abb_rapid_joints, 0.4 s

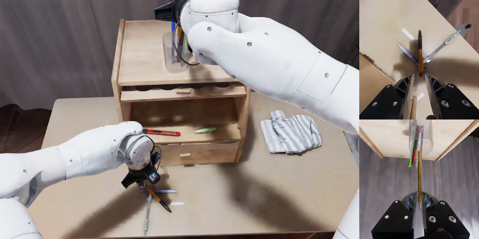R joints 42 -67 -17 -81 -36 -22 46, 624 7 603, 91 20 -37, -21 98 2, 6. L joints 4 -52 21 -91 -3 6 -66, 412 135 69, -3 -4 -100, -71 71 -1, 22. Camera 9 -3 983, 58 2 -81, 0 -100 -3
T_ROB_R: MoveAbsJ [41.7,-66.7,-17.0,-81.1,-36.4,-22.4,46.3], vmax, fine, tool0;
T_ROB_R: g_MoveTo 6.3;
T_ROB_L: MoveAbsJ [3.9,-51.8,21.0,-91.2,-2.5,6.5,-65.7], vmax, fine, tool0;
T_ROB_L: g_MoveTo 22.2;

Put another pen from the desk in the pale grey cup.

T_ROB_R: MoveAbsJ [41.2,-68.1,-17.4,-79.1,-39.0,-22.6,43.8], vmax, fine, tool0;
T_ROB_R: g_MoveTo 0.0;
T_ROB_L: MoveAbsJ [4.1,-51.8,21.1,-91.2,-2.5,6.4,-65.7], vmax, fine, tool0;
T_ROB_L: g_MoveTo 23.1;
